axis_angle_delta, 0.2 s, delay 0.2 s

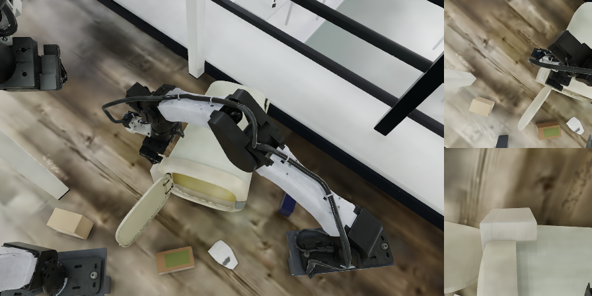R 353 103 249, 2 16 -99, 89 -44 -5, 92. L 268 249 688, 48 -2 -88, -3 -100 1, 92. Camera -75 1 1088, 44 -9 -89, -10 -99 5

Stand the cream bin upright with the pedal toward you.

right position: 0.0 1.4 -1.1; rotation: 0.68 -0.19 0.71 3.0
